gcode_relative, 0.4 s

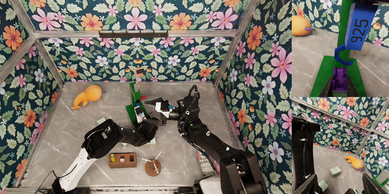R 277 -62 301, 13 99 0, 93 -13 35, 73. L 431 -10 62, 93 35 -15, 37 -92 12, 22. Camera -125 -60 885, 64 0 -77, -1 -100 -1

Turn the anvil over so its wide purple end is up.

T1 G91 G1 X0.0 Y0.0 Z0.0 A0.0 B0.0 C0.0 S73.6
T2 G91 G1 X6.5 Y-5.0 Z-2.7 A2.7 B3.0 C-0.2 S10.7
